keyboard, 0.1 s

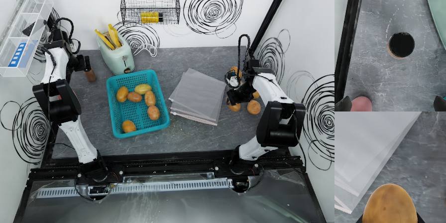R 321 787 504, -14 98 17, 95 8 31, 50. L -431 733 655, -11 91 41, 97 0 26, 91. Camera 901, 1 87 49, 100 -1 0

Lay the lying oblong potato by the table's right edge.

R> d9 f10 w2 x33
